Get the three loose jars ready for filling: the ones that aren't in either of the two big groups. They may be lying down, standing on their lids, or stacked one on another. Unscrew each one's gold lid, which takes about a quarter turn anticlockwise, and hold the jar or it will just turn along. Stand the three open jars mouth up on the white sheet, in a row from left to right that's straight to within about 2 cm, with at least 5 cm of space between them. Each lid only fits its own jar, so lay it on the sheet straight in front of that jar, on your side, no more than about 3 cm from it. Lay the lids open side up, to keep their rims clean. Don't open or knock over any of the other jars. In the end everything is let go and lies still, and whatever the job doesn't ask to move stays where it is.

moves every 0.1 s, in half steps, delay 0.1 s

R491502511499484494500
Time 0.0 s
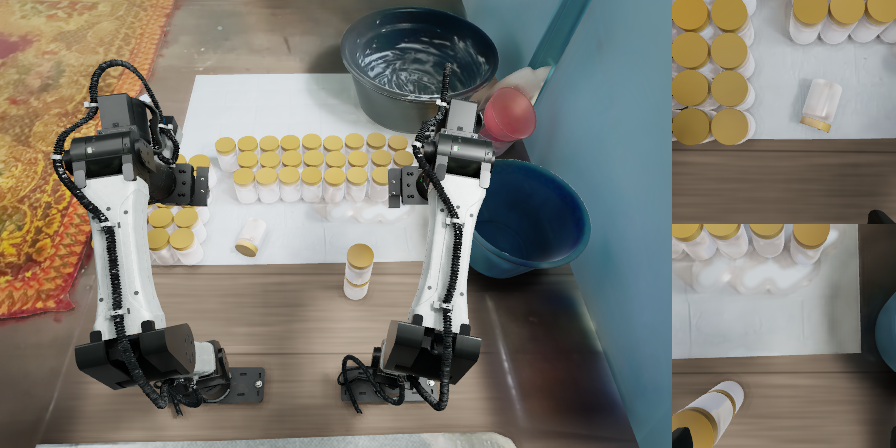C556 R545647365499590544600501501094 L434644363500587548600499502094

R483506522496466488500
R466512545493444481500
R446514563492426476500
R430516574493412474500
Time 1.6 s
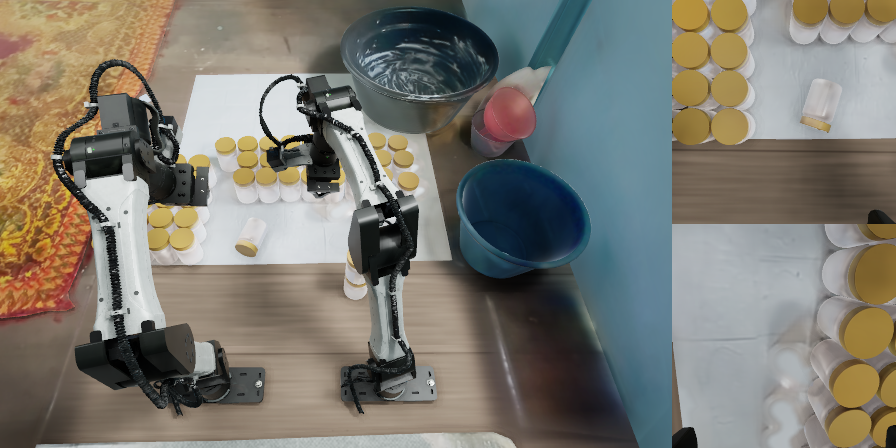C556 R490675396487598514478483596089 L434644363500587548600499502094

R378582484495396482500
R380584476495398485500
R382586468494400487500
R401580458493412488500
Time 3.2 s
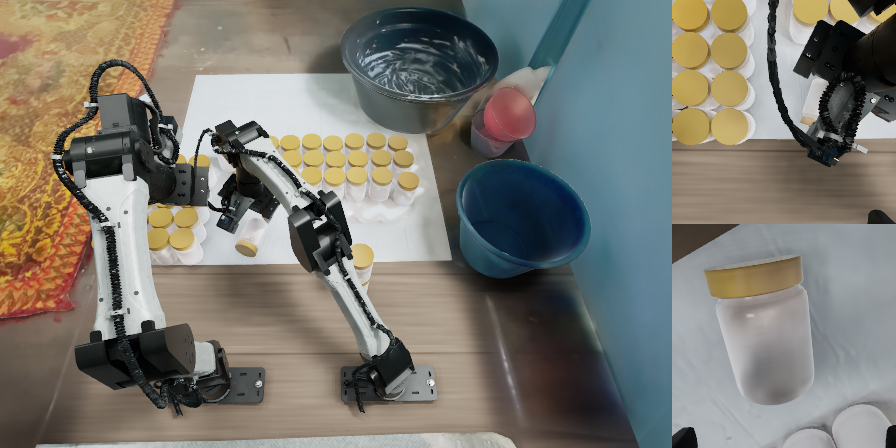C556 R456700389491600501410492542089 L434644363500587548600499502094

R503498488
R502498489
R501498496
hold
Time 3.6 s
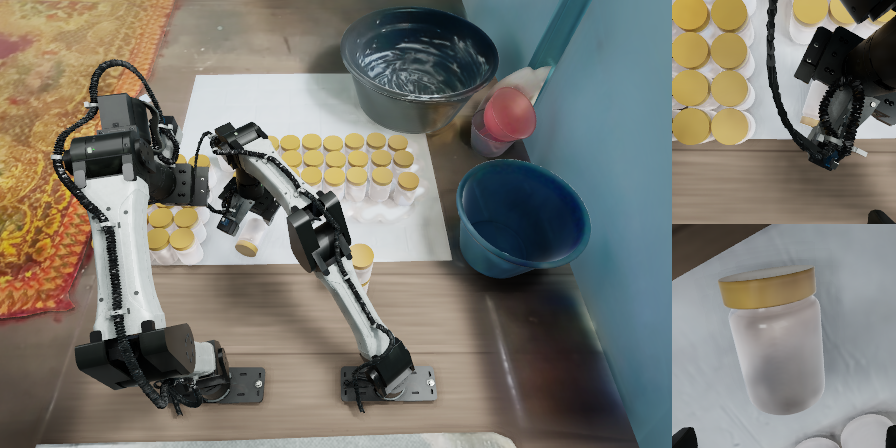C556 R456700387493600499409494542089 L434644363500587548600499502094

hold
R498498503
R498498503
R498498503
R498498503
R498498503
R498498503
hold
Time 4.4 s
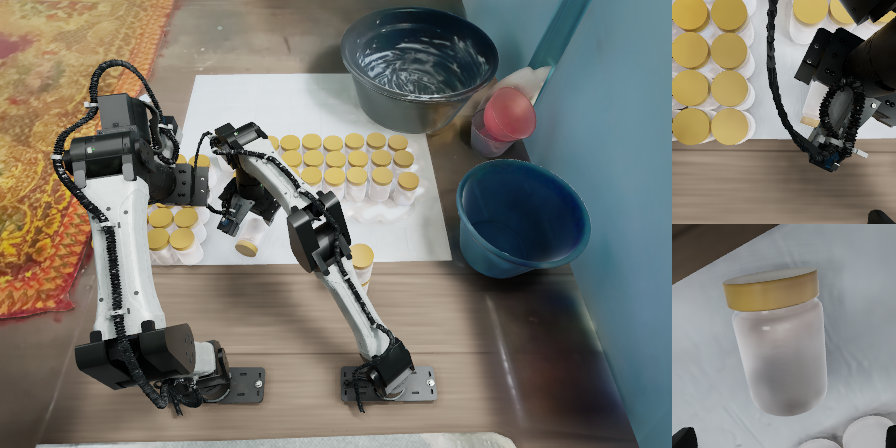C556 R456699387493600499409494542089 L434644363500587548600499502094

hold
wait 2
R501506498497500498500
R502514494493502496500
R494536498492502494500
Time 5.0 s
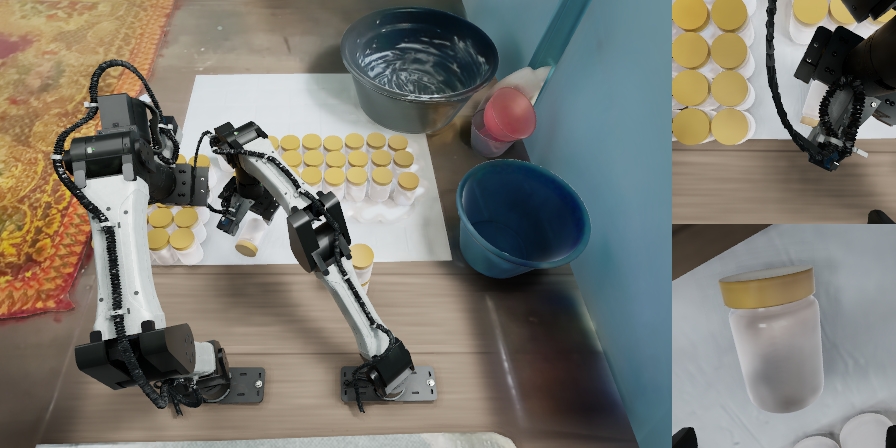C556 R455699388492600500409493542089 L434644363500587548600499502094

R489556502490502493500
R491566496489502491500
R497568486489502491500
R504554476489502491500
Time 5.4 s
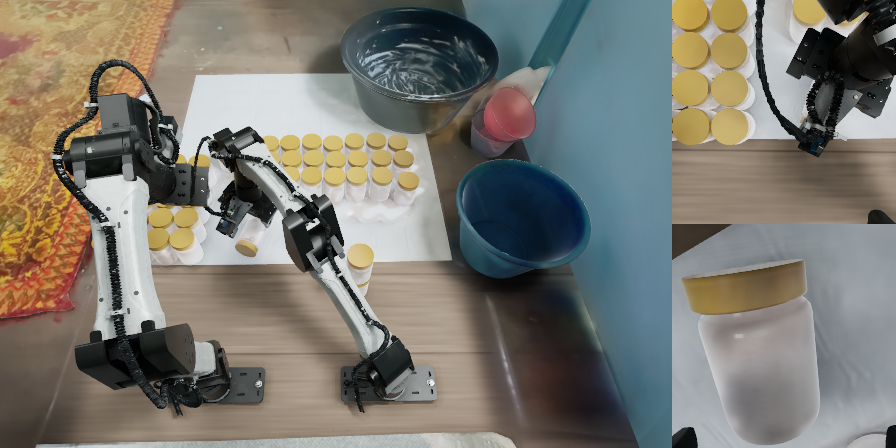C556 R454708389496600495410498543089 L434644363500587548600499502094

R504548479492502494500
R499528490
R498514496502502501500
R492494502507502504500
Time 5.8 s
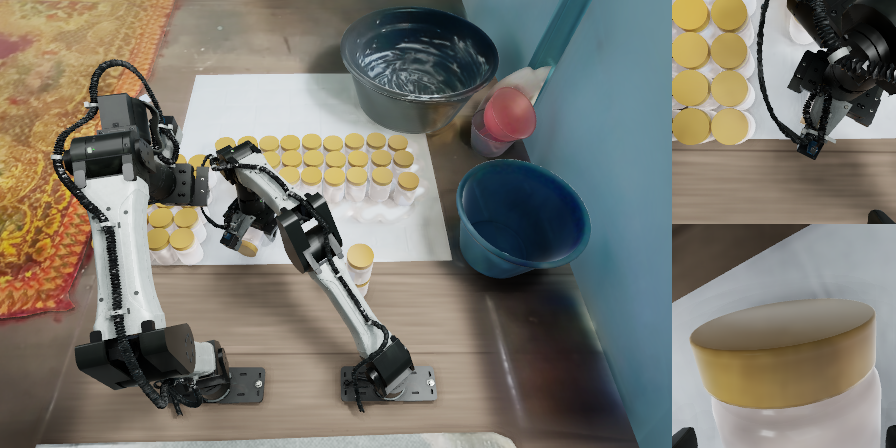C556 R457718384502599487410508542089 L434644363500587548600499502094

R487478508509500508500
R489478505507500507500
R491476503508500506500
R492476502507500504500
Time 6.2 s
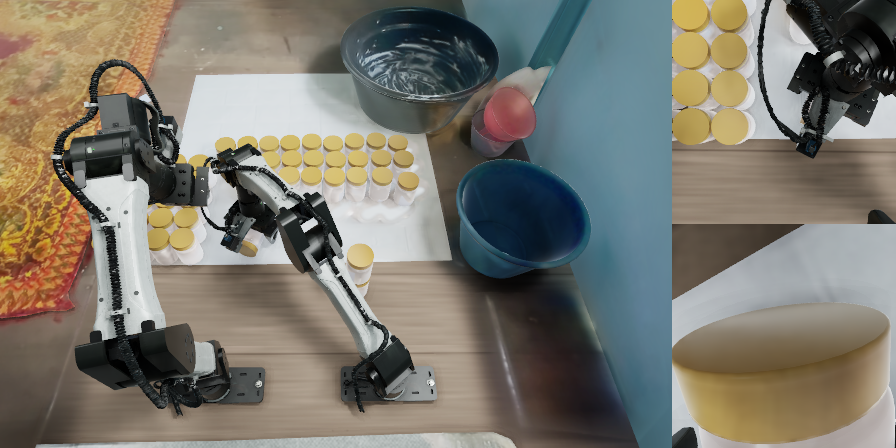C556 R456719385501599489410506543089 L434644363500587548600499502094

R493474503507500504500
R492472504507500504500
R495474504507502504500
R498484503
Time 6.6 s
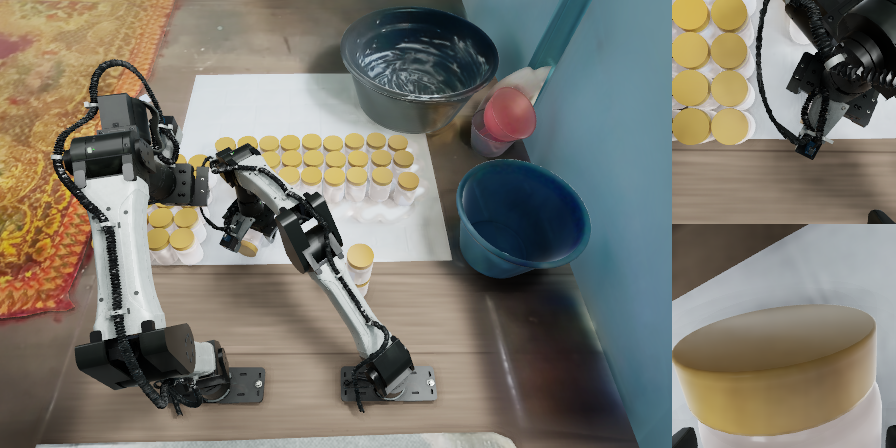C556 R456716385500600491410504543089 L434644363500587548600499502094

R499494502
hold
R500508500
R500508500
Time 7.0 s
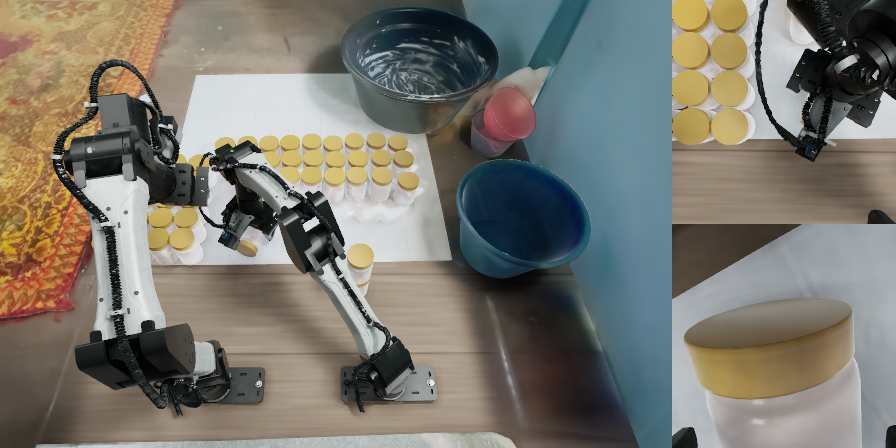C556 R455714386498600492410502543089 L434644363500587548600499502094

R502508501
R502506501
R502506501
R502506501
R502506501
R502506501
R502506501
R502506501
R502506501
R502506501
R502506501
R503506499
R503506499
R501506498498498499460
R503506499498498499460
R501506498498500499460
R502504497498500499460
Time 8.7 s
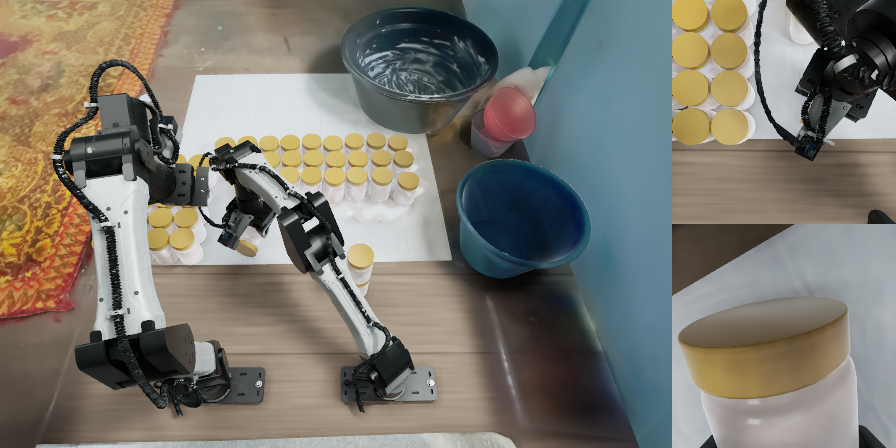C556 R455715386499600492410502543057 L434644363500587548600499502094

R502504497498498499460
R502504497498498499460
R505486496
R506468494497500498490
R488428518512502508490
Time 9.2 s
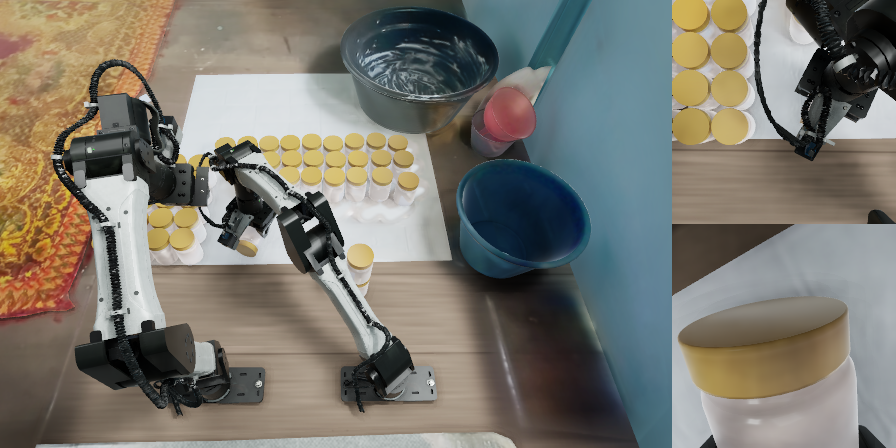C556 R455714386499600492410502543057 L434644363500587548600499502094

R469390540527502520490
R449344567548508536490
R436316587562514548490
R427296593572522557490
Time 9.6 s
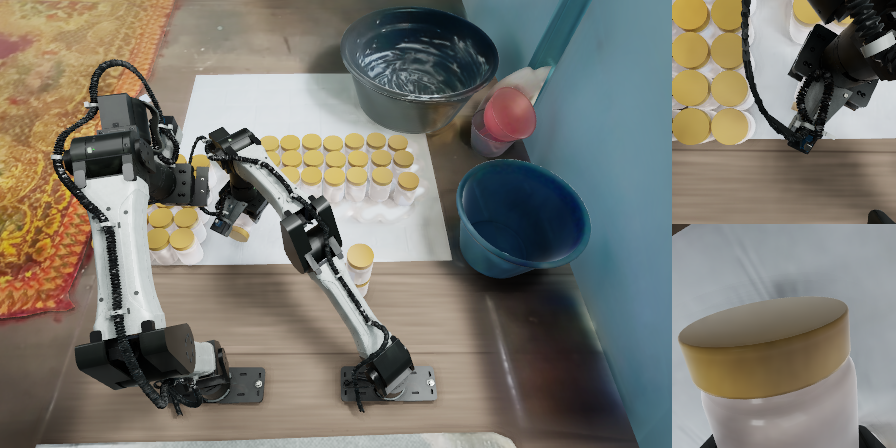C556 R449703394488599506411486544057 L434644363500587548600499502094

R421268599582528568490
R424276582579532573490
R429296568572534576490
R441336550555536580490 L502486511502500497500
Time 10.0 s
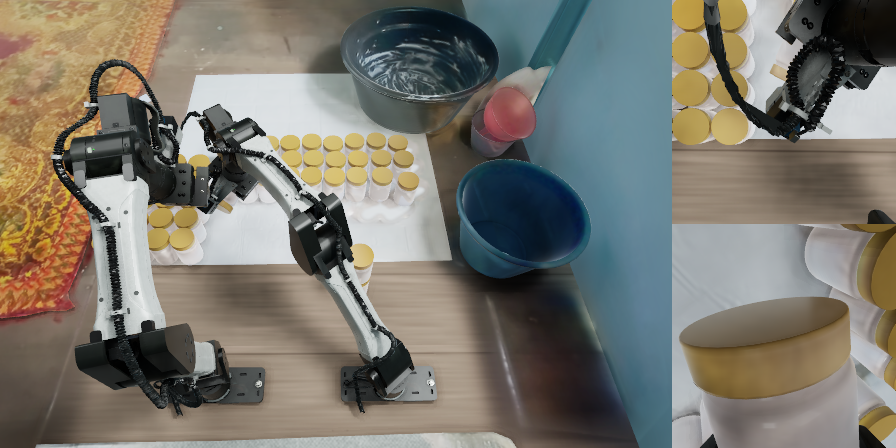C556 R442684402469589534423456546057 L434644363500587548600499502094

R452360540542538585490 L503470524506500494500
R473374530527540594490 L505440554513502492493
R487370523518540603490 L506418574519504489493
R493372524514540610490 L513408590524508482491
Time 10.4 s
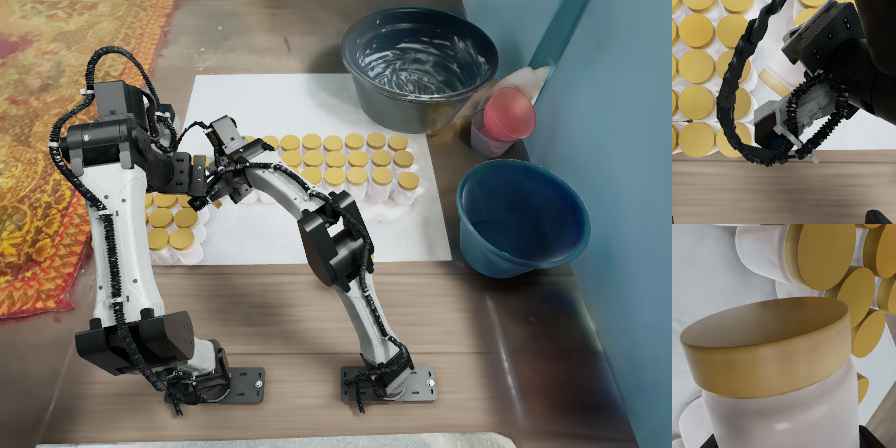C556 R441687401457579544446439557057 L432637371500584554600499501088

R502372537514540613490 L518414596525512476495
R489384543521536610490 L518442593521518471494
R470394538528532602490 L514468588516522468500
R456392524538526599490 L503522550501524462500
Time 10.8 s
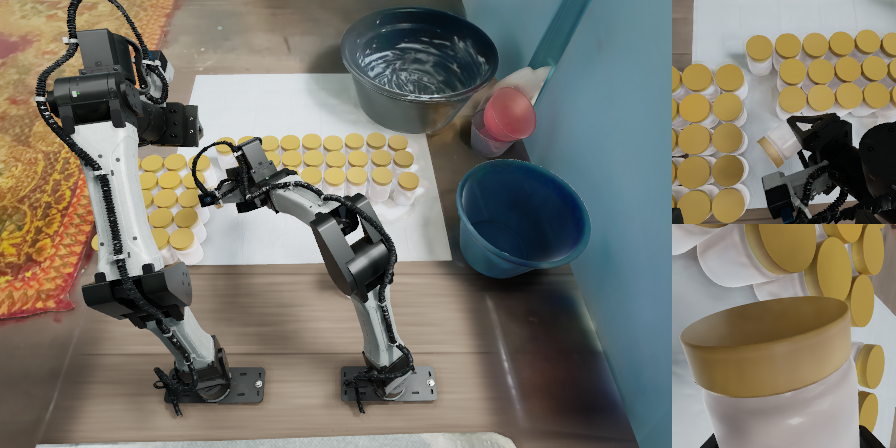C556 R444691402446567551479430569057 L433626386509577564600492496081

R452380514544524596490 L500558522491526458500
R457374500547522596490 L501592484483526453500
R463376490548522594490 L505606470484524448500
R478390478544522589490 L506614458484514444500
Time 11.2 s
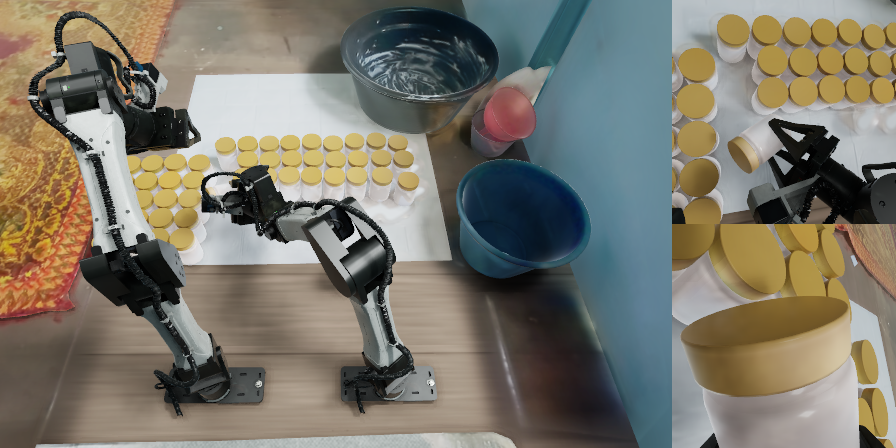C556 R440694399434542563512424564057 L428644388532580550594466494080

R494406470539520583490 L504604454488504442500
R506410466535518574490 L500584464492496447500
R510404466531516569490 L496572473495492453500
R511396476530514560490 L499546487500492464500
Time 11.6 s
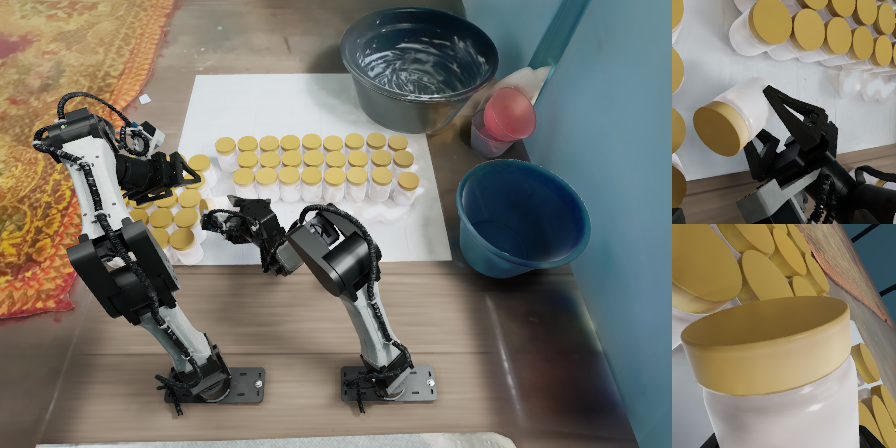C556 R439700392433526569531425559057 L425665380550577540582443507080

R509396482528510552490 L502532494500494471500
R509398494526508544490 L506510502504498479500
R508402498523506537490 L509500504504500483500
R507408500521506533490 L512498503503502485500
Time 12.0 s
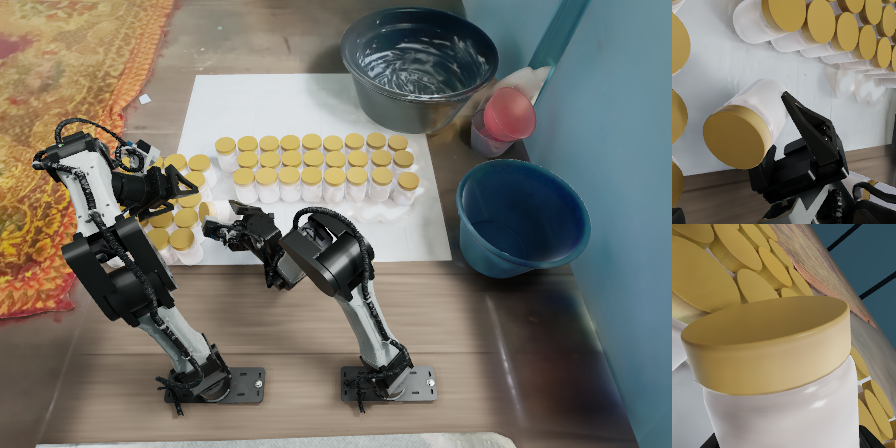C556 R439697390432517572540427555057 L424669379554574541577438510080

R506414499521504530490 L511498502503502485500
R507418497519504529490 L511500502502502487500
R507420497520504528490 L511498502503502488500
R506424499518504527490 L509498501502502489500
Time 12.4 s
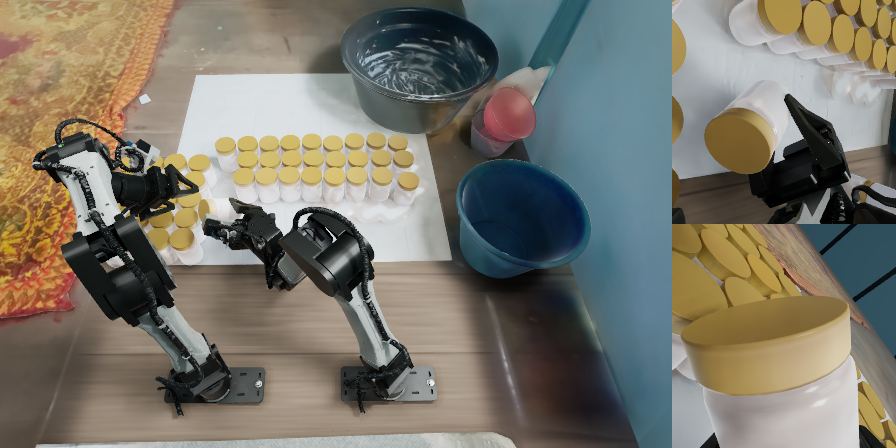C556 R440696390433514573543428554057 L425669380556572541576436510080

R501426498518502524490 L507498500503502492500
R500434500516502520490 L504500498
R500444500514500514490 L504502498
R500454500512500510490 L502502497
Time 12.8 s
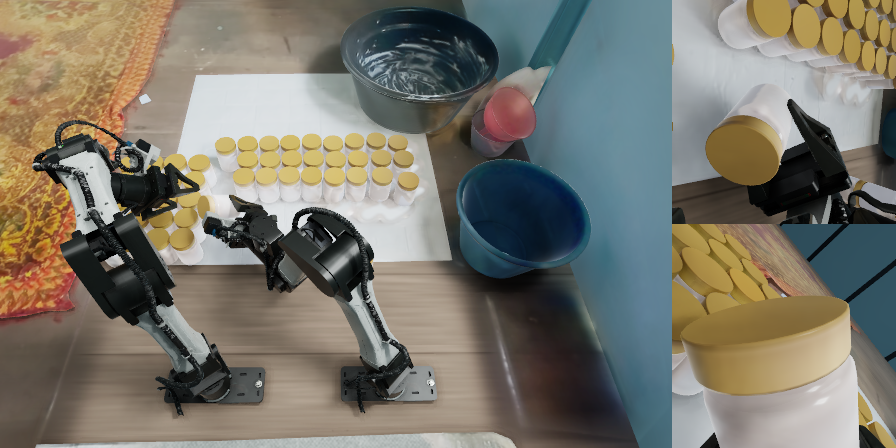C556 R440692390433507574548428551057 L425669380558569542574433508080

R501462498509500508490 L502502497
R501472498507500504490 L502502497
R500480500
R500490500
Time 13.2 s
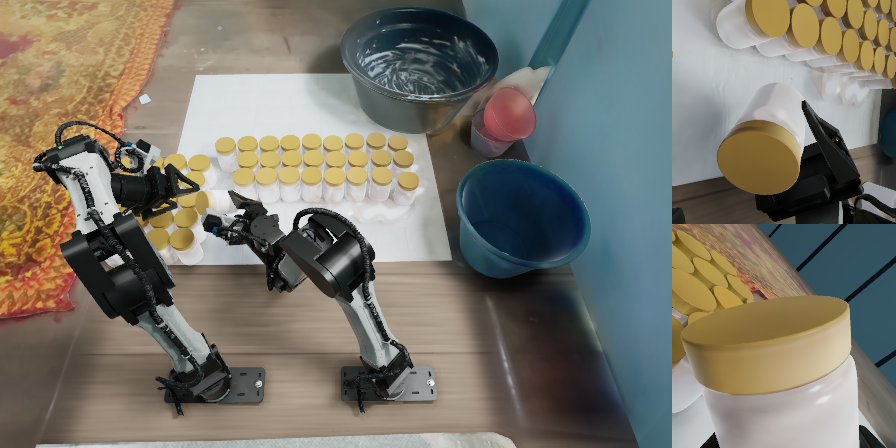C556 R440687390433501574551428548057 L425669380559569542574433508080

hold
R500506500
R500506500
R500506500
R500506500
R500506500
R500506500
R500506500
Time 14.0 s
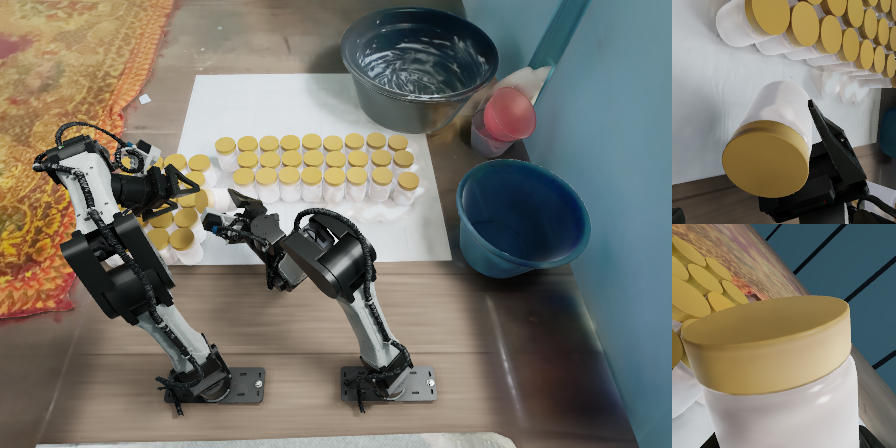C556 R440686390433501574551428547057 L426669380559569542574433508080

R500504500
R500504500
R500504500 L499500512511500498500
R500504500 L502500523523502491500
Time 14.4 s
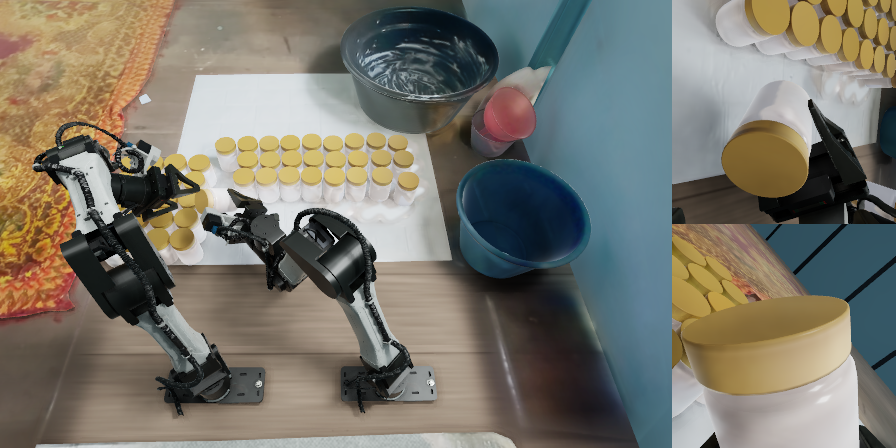C556 R440686390433501574551428547057 L426670380559569542573432508080

R500504500 L504516527528502487500
R500504500 L503528528532500485500
R500504500 L510528528527500489500
R500504500 L520520532523502494500
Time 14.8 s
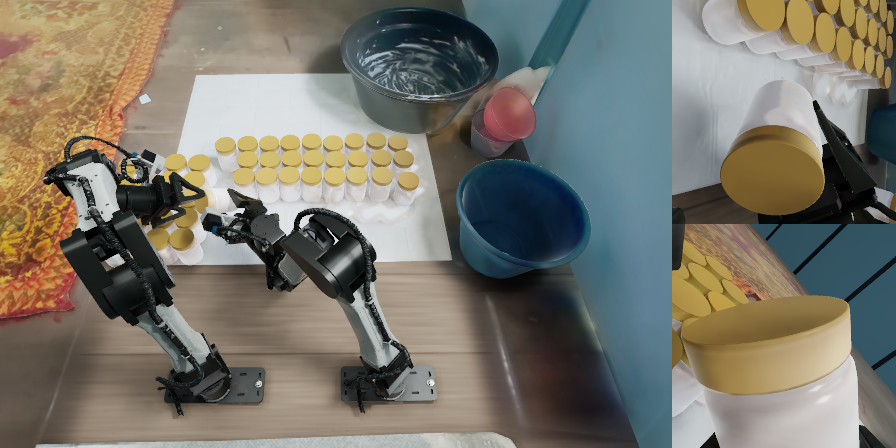C556 R440687390433501574551428547057 L428677380566561544566425506080

L518500534520502499500
L519494529516502501500
L513486523513500502500
L507484519513500502500
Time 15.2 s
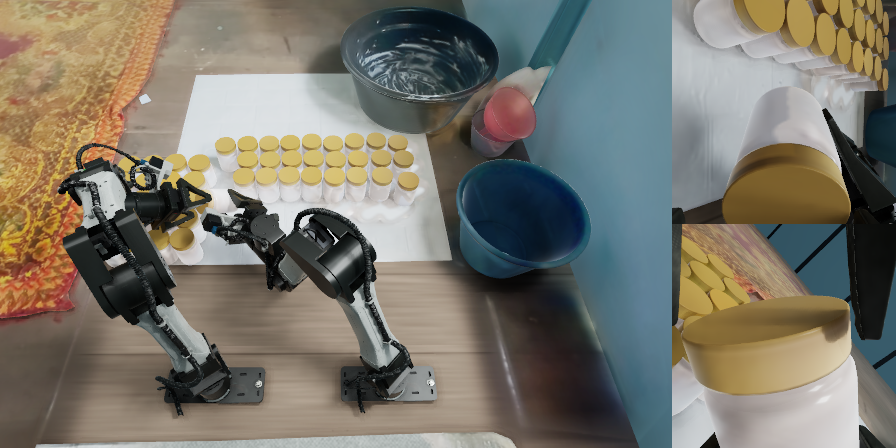C556 R440687390433502574551428548057 L431680382567559545565424503080

L502480516513498502500
L500478514513500502500
L501478513512500501500
L502476511511500502500
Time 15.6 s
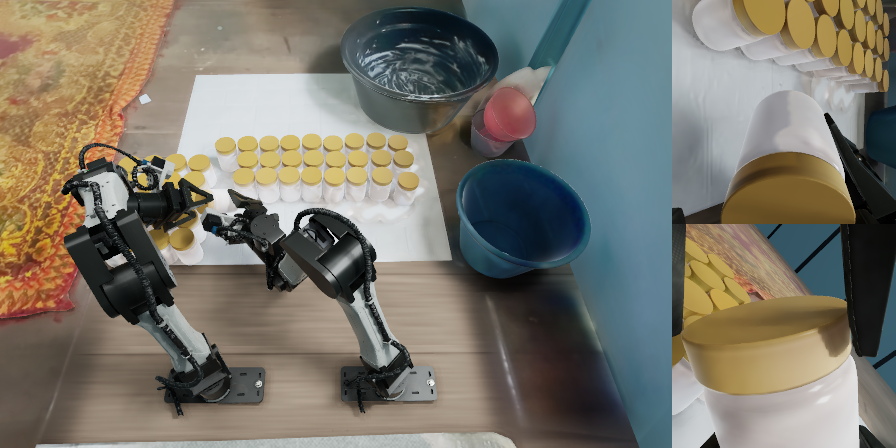C556 R440687390433502574550428548057 L431681383567559546565424503080

L502478511511500502500
L502480508508500503500
L501482506508500503460
L499488504505500503460
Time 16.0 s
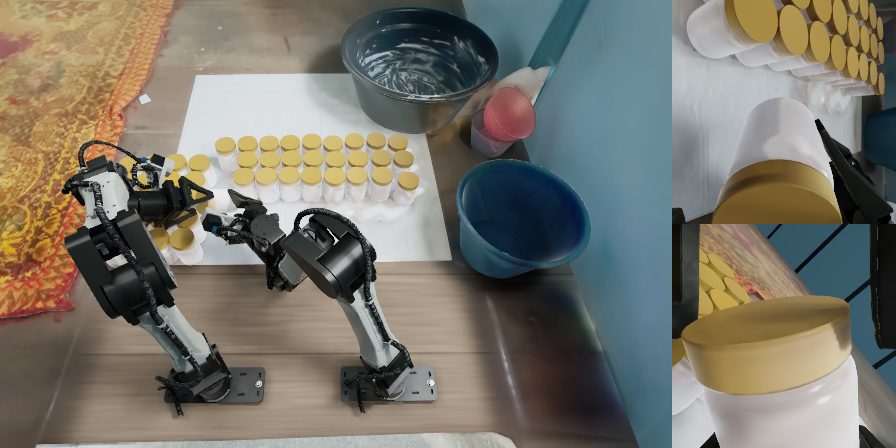C556 R440687390433502574550428548057 L431679384567557548565424501062

L499494502503500502460
L497498501502500501460
L496498502502500501460
L499498502502500501460
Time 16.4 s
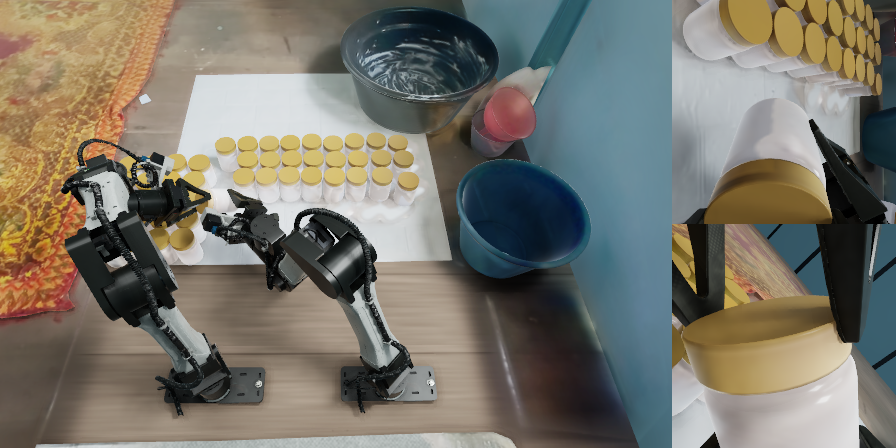C556 R440687390433502574550428547057 L431678383567557548565424500055

L499498502477480485490
L497498501454462467490
L497498501435446453490
L497498501424436445490
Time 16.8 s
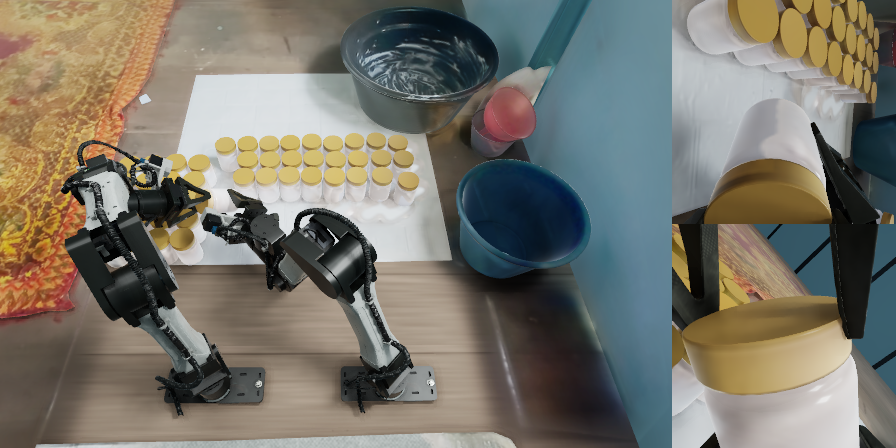C556 R440687390433502574551428547057 L431678384567557548557419518055

L497498501415428439490
L497498501409424435490
L496498499407424434490
L496498499405422433490
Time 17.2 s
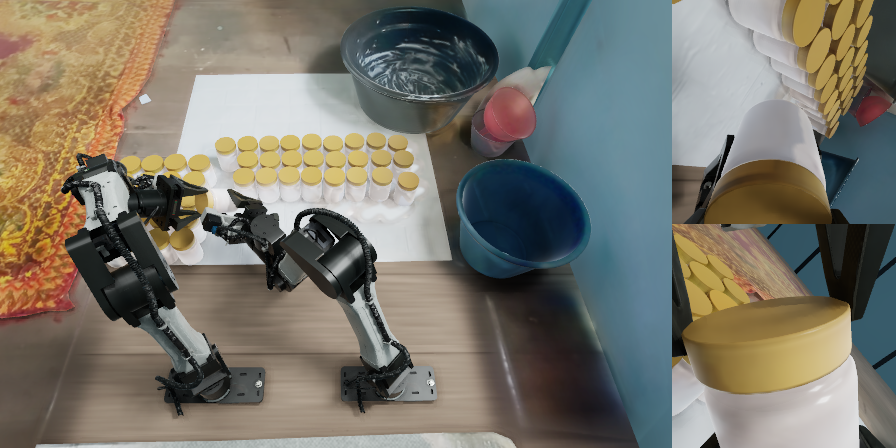C556 R440687390433502574551428547057 L431678383567557548518425564055

L496498499407422434490
L494498501409424435490
L494498501414428438490
L494498501419432442490
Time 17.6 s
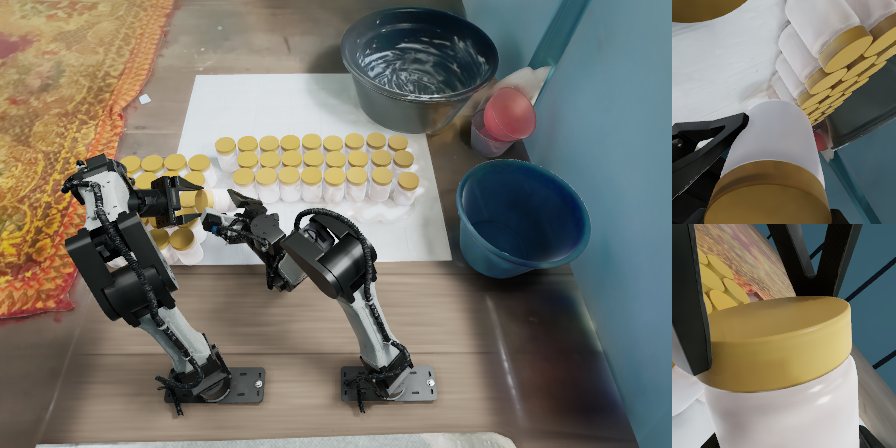C556 R440687390433502574551428547057 L431679383567557547472460587055

L496498499430442449490
L496498499439450458490
L496498495456466469490
L499498490470480480490
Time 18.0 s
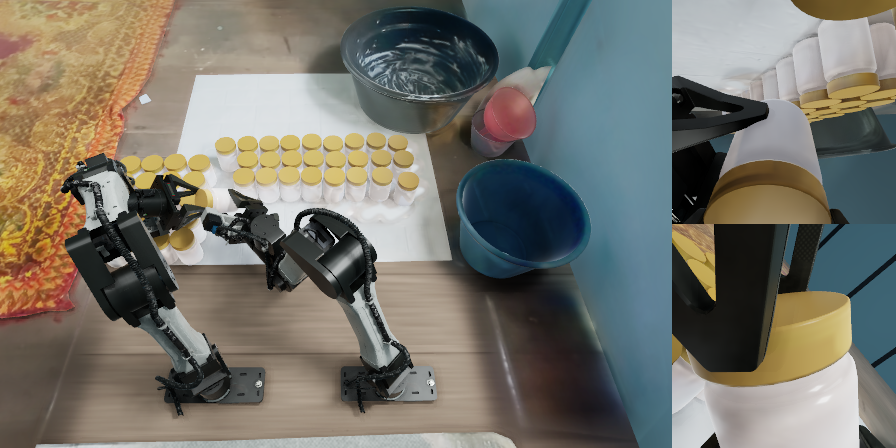C556 R441687391434502575551428547057 L431678383567557547446493584055

L494492484480488487490
R497500498 L488488478485494490490
R495500497 L482482473487496491490
R495502497 L477480473488496492490
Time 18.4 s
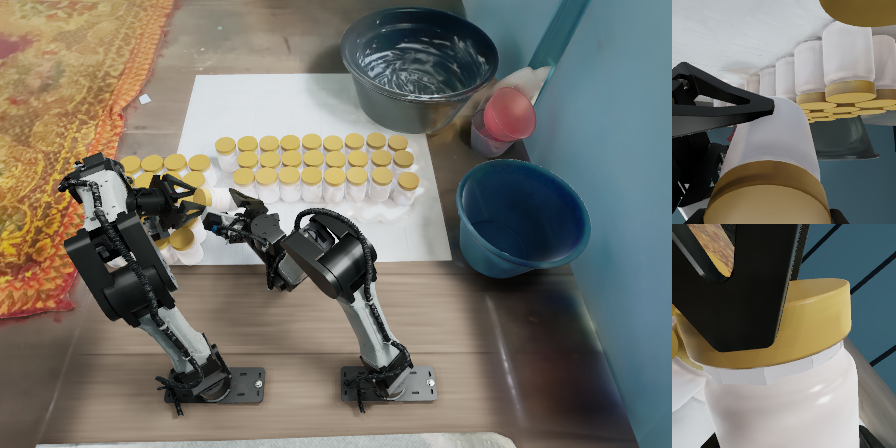C556 R441686391434501575551428547057 L430676382567557548443498582055

R497502498 L478484476492498494490
R497502501 L478494476492498494490
L487502480490500493490
L494510484490500493490
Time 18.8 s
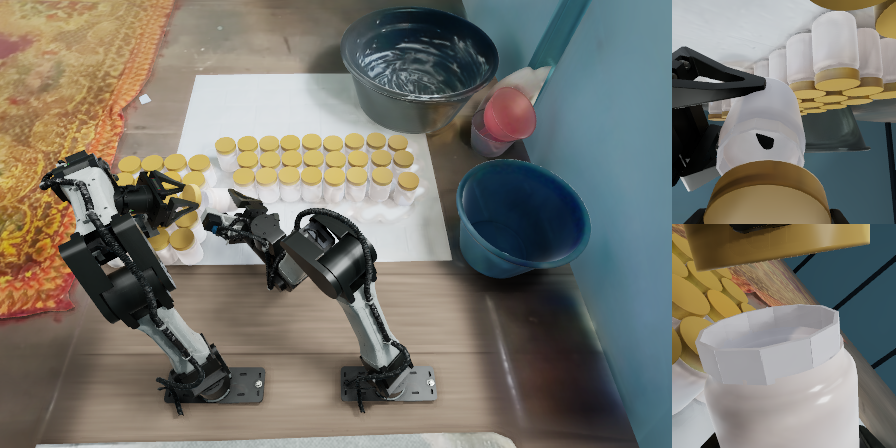C556 R440686390433501574551428547057 L426672381565557550441496581055

L500514486488502492490
L499516487488502492490
L499516487488500492490
L498516489488500492490
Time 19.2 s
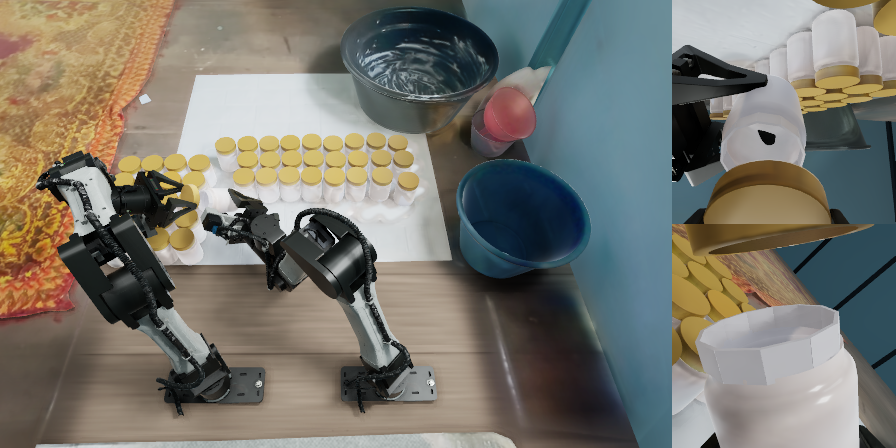C556 R440687390433501574551428547057 L426672380566557549442496581055

L498516492488500492490
L499514494492500494490
L499508497
hold
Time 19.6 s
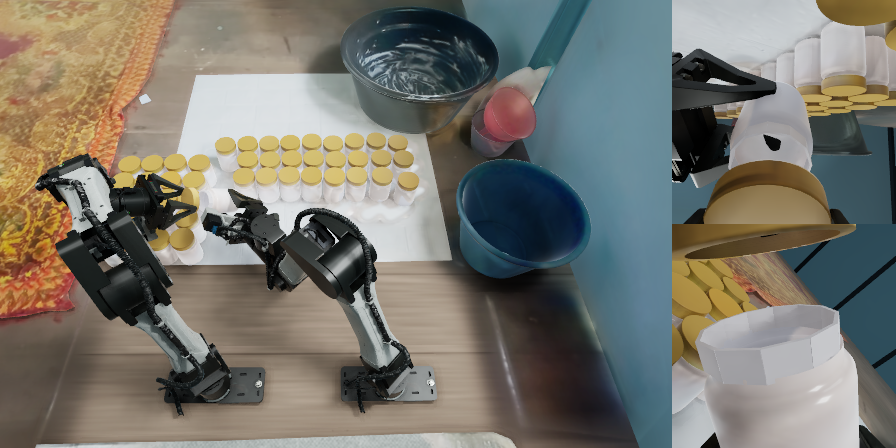C556 R440687390433502574551428547057 L426673379568557547442502581055

hold
hold
hold
R516508498496500507490 L481494500511504509490
R533518498491498513490 L463486502519506518490
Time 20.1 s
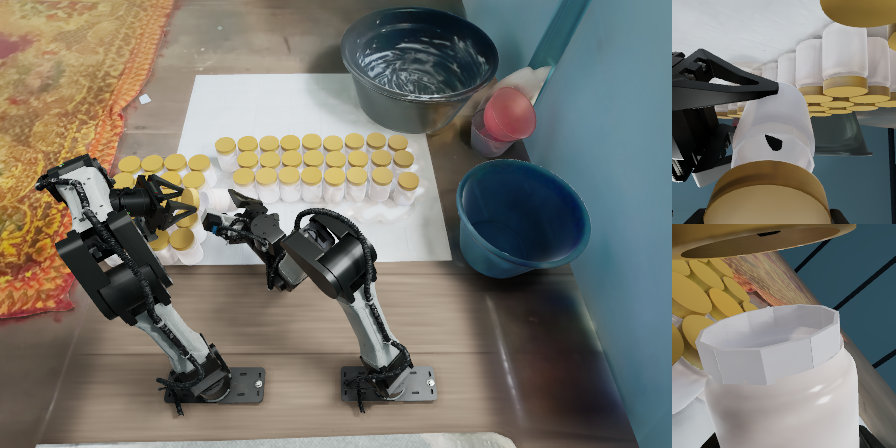C556 R440687390433502574551428548057 L426673379568557547442501582055

R557546497472504525490 L457492510540514534490
R579570500453508531490 L463502519555520544490
R579570504438516543490 L478516526565526555490
R564556504431518553490 L485518531575530561490
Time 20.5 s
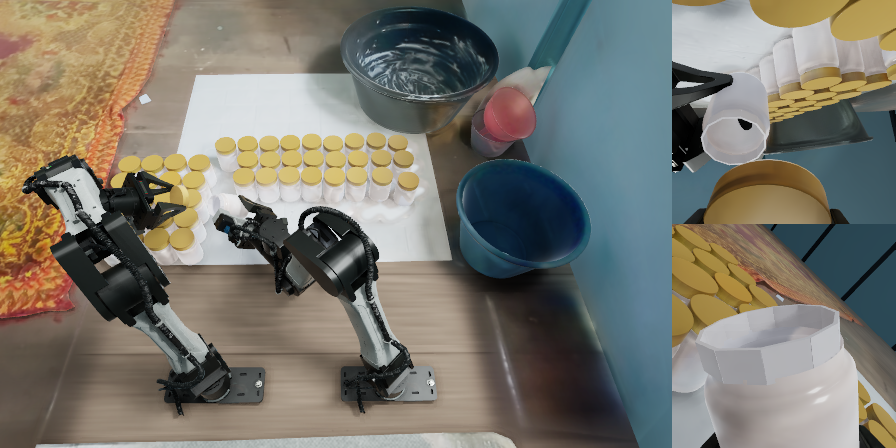C556 R448694390435509575559444558057 L420674381563557553449478583055

R546540504431518560490 L490506534584530570490
R540534505433520561490 L492492538590532574490
R538550518443520551490 L498484539592532578490
R541564529451520542490 L501480539592534578490
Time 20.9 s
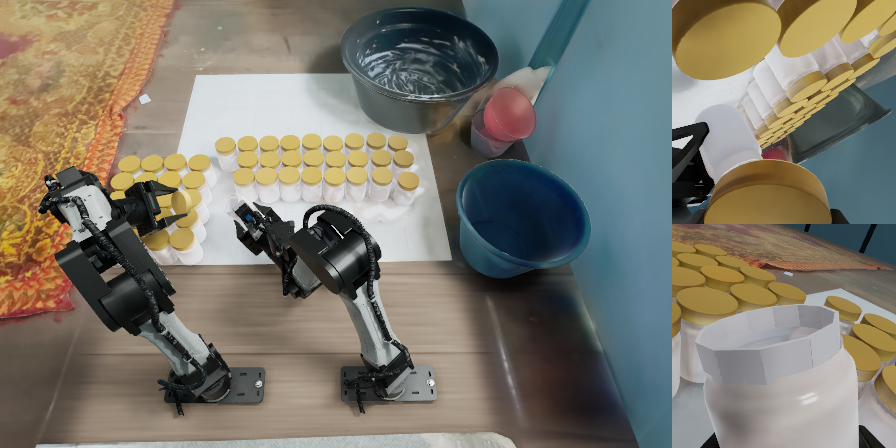C556 R451698390436513575573482566057 L419679382556554563471442576055

R537580539465518525490 L506476538593534581490
R530588541477516513490 L511470534593534581490
R518562538489510509490 L517464528594532583490
R514536533497508508490 L521458523595532584490
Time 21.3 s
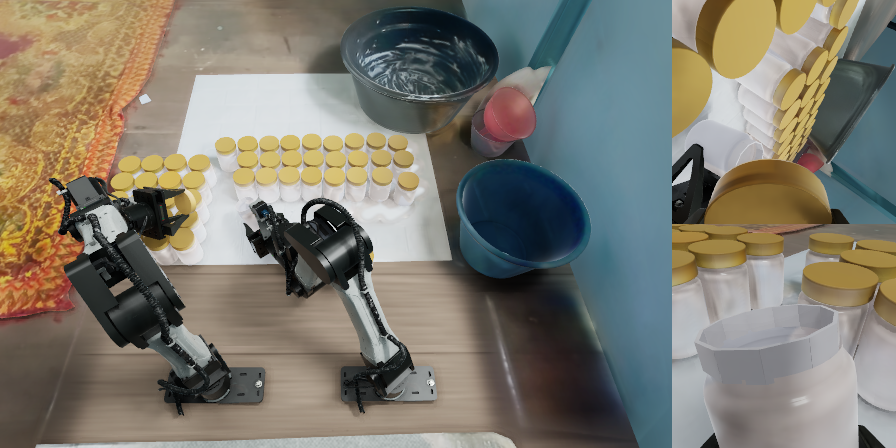C556 R454712394440523576578499562057 L420681385550546573502415552055

R513510523503506507490 L528452516595532584490
R514510514502506504490 L531448511595530584490
R514510507 L537450503592528582490
R514510507 L541450496589526580490
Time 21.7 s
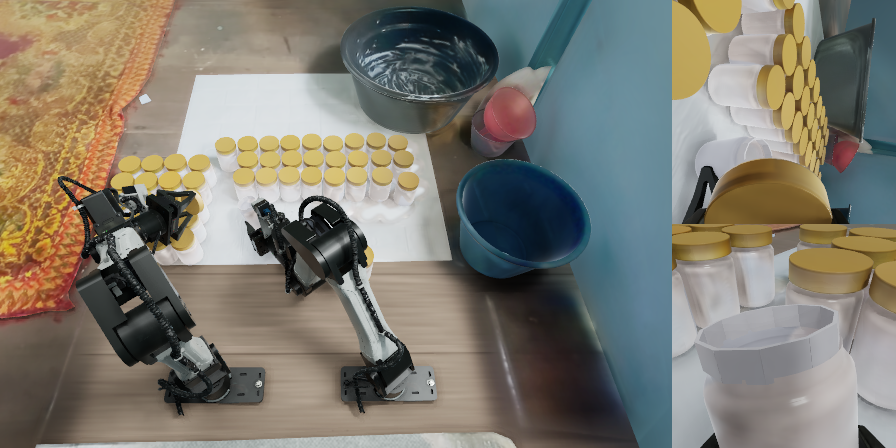C556 R454712396440521577579500561057 L425681384548535581536408519055

R514510507 L540452490578522571490
R514510507 L538454489571518563490
R514508507 L530458491558514550490
R513508506 L524462492546512540490
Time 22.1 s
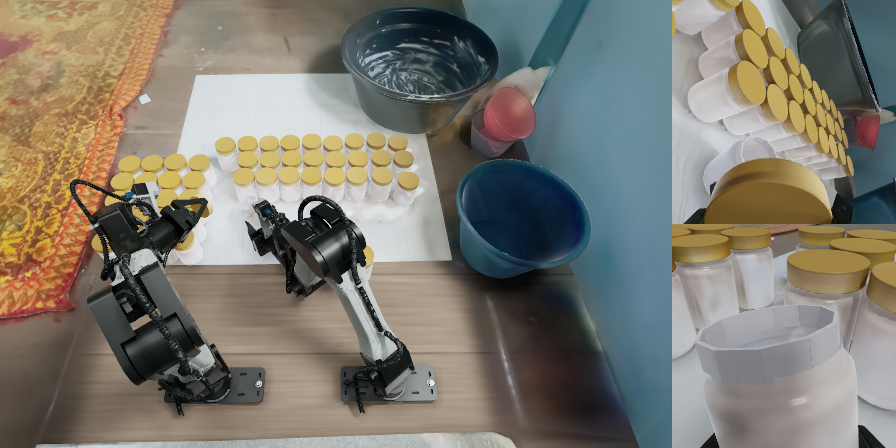C556 R455712397440519578579500561057 L431680381548526584557418493055

R509508504 L516464498535508530490
R504508501 L513464499530506524490
R501508498 L512468501526504519490
R501508498 L513472499522504517490
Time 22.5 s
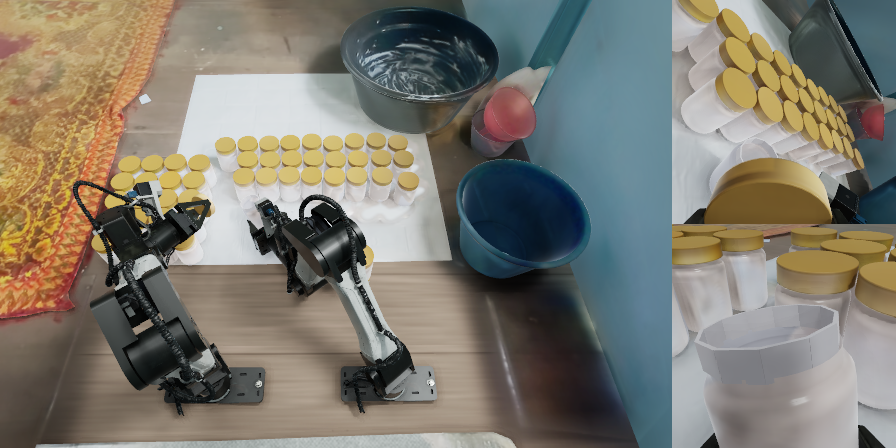C556 R456713397441519579580500560057 L431679381548523585562423486055

R501508498 L513474499521504516490
R501508498 L513474499519504515490
R501508498 L509474501517502514490
R501506498 L502478504515500510490
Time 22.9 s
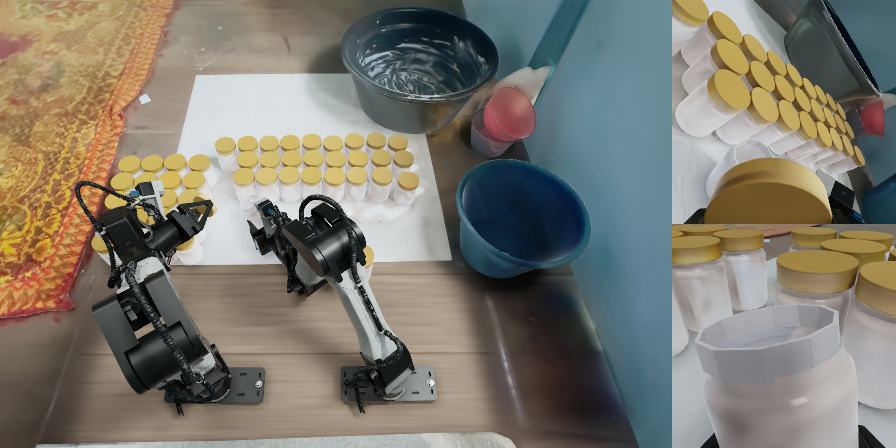C556 R456713397441518579580500560057 L433677380549521585564426481055

R501506498 L498486503510500507490
R501506498 L496494502
R501506498 L496498502
R501506498
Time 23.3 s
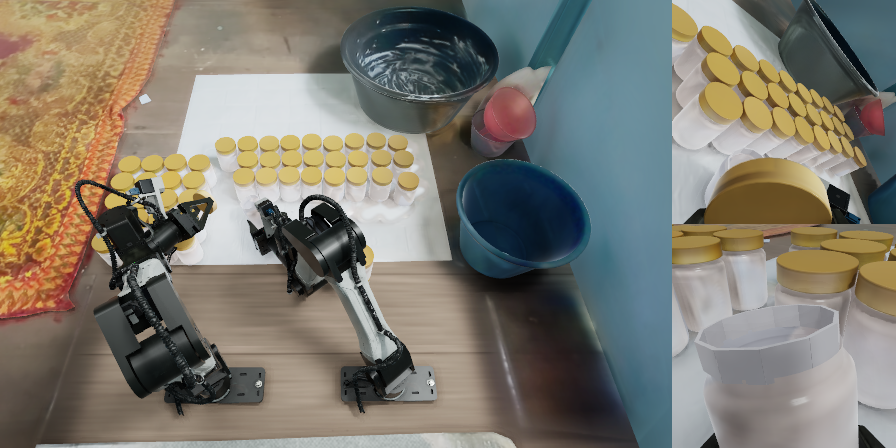C556 R456713397441518579580500560057 L433675381548518586567429478055

R501506498
R501506498
R501506498
R501506498
R501506498
R501506498
R501506498
R501506498
R501506498
R501506498
R501504498
R501504498
R501504498
R501506498
R501504498
R501504498
R507504490492500494530
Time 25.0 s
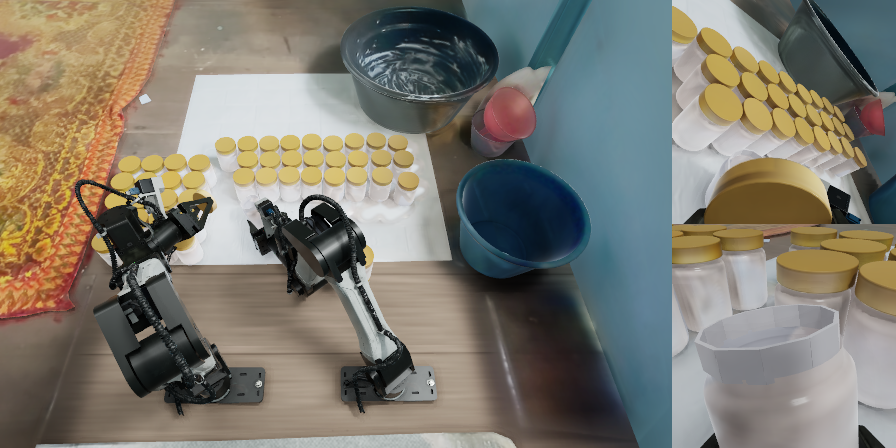C556 R456713397441519579580500560057 L433675381548518586567429478055

R511502483483498489530
R510470473479494488526
R501418469481488492500
R487378477480478501500
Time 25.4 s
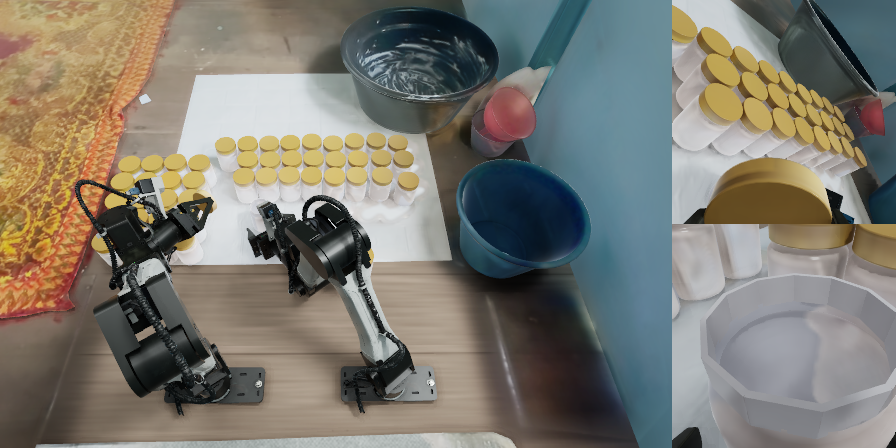C556 R459715394444533576581501559085 L433675381548519585567429478055

R474356488477472509500
R468374498464466515500
R463392509452462519500
R465410510437462523500
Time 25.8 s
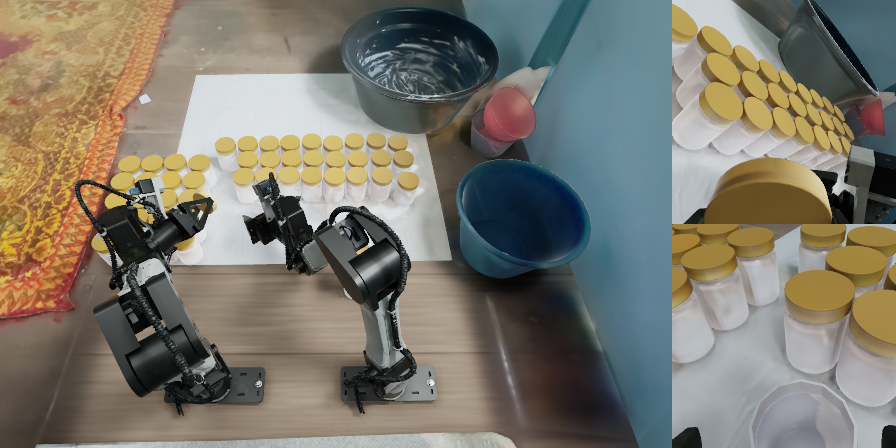C556 R457697396436541566575511566085 L433676381548519585566429478055

R471420505427462526500
R472422491418468530500
R470428480412470531500
R465448465404476530500
